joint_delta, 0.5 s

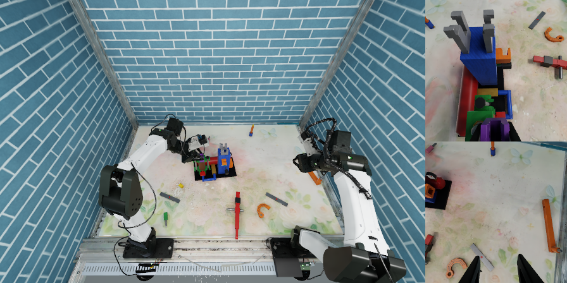R joints -14 62 69 -62 -17 -22, 275 -320 260, 59 14 -80, 24 -97 0, 37. L joints -16 99 82 -51 41 59, 346 93 193, 10 -71 -70, -99 -13 -1, 24. Camera -123 35 861, 64 0 -77, 0 -100 -1

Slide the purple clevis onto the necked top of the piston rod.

L503505501501499501476
